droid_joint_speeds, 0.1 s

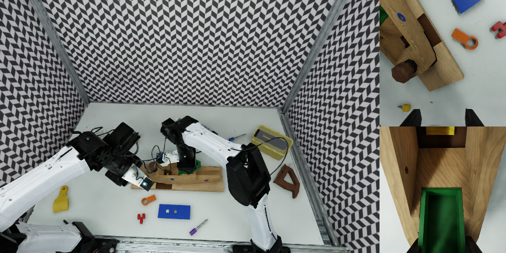R joints 44 119 104 -77 4 -47, 286 -38 97, 0 -9 -100, 100 2 0, 39. L joints -37 73 68 -70 0 86, 208 151 176, 21 -16 -97, -82 52 -26, 45. Camera -110 -51 817, 65 2 -76, 4 -100 1

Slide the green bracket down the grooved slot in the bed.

[0.01, 0.01, 0.00, -0.02, 0.00, 0.01, 0.41, 0.00, 0.00, 0.00, 0.00, 0.00, 0.00, 0.53]
